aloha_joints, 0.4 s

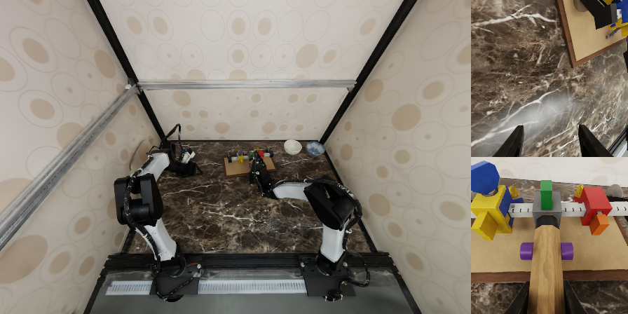R joints 38 114 60 18 24 17, 439 -50 69, 83 12 -55, 14 -99 -2, 28. L joints 9 108 81 -53 35 12, 395 267 114, 22 -55 -80, -17 -83 53, 57. Camera -55 64 799, 63 -1 -77, -1 -100 0
[0.149, 1.892, 1.420, -0.931, 0.618, 0.206, 0.59, 0.668, 1.994, 1.054, 0.307, 0.422, 0.305, 0.29]

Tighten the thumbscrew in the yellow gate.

[0.149, 1.892, 1.420, -0.931, 0.618, 0.206, 0.59, 0.669, 1.997, 1.055, 0.302, 0.425, 0.301, 0.71]
